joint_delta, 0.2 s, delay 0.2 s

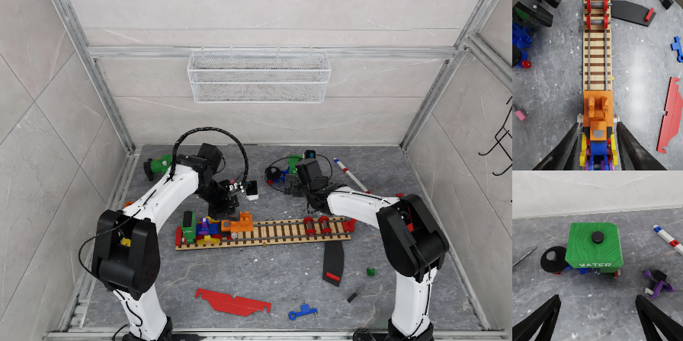R joints 29 114 72 -2 19 22, 486 -102 99, 76 4 -65, -1 -100 -6, 92. L joints -17 102 83 -60 28 66, 334 118 153, 3 -50 -86, -100 -6 0, 46. Camera -120 65 888, 64 -1 -77, 0 -100 1

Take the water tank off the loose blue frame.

R499528479631535473501 L500500500500500500501
